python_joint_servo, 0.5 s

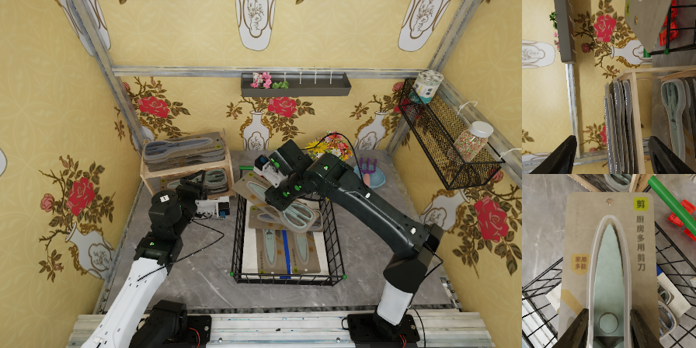R joints 49 104 116 -71 0 0, 293 19 275, 34 39 -86, 75 -66 0, 38. L joints -10 51 39 1 7 91, 334 226 290, 94 -28 -18, -17 6 -98, 68. Camera -127 57 884, 64 0 -77, -1 -100 0
right.servo_j([0.852, 1.812, 2.029, -1.239, -0.005, -0.006])
right.gripper.move(0.038)
left.servo_j([-0.180, 0.884, 0.686, 0.025, 0.119, 1.591])
left.gripper.move(0.068)

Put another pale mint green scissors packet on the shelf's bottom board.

right.servo_j([0.852, 1.812, 2.029, -1.238, -0.005, -0.006])
right.gripper.move(0.000)
left.servo_j([-0.259, 0.836, 0.590, 0.069, 0.141, 1.589])
